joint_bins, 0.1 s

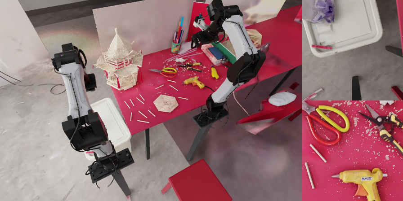R joints -13 77 98 -83 -7 -12, 281 -354 317, 50 1 -87, 1 -100 -1, 95. L joints -5 77 92 -86 2 6, 262 280 273, 32 -5 -94, -20 -98 -1, 34. Camera -323 254 836, 56 -28 -78, -46 -89 0

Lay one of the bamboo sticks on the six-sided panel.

128 128 128 128 128 128 255 120 126 117 134 126 122 89
